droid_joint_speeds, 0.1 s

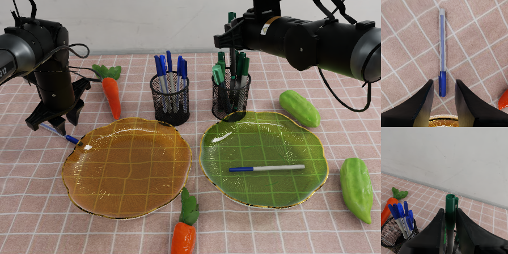R joints 23 118 -94 2 0 -3, 575 -55 219, 86 37 -35, 40 -92 2, 14. L joints -2 131 -112 9 68 -63, 495 299 50, 14 16 -98, 84 -55 3, 26. Camera 6 26 517, 71 1 -70, -1 -100 -3

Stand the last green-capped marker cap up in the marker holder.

[-0.02, 0.19, 0.21, -0.36, -0.40, 0.37, 1.00, 0.00, 0.11, -0.01, 0.00, -0.03, 0.00, 0.74]
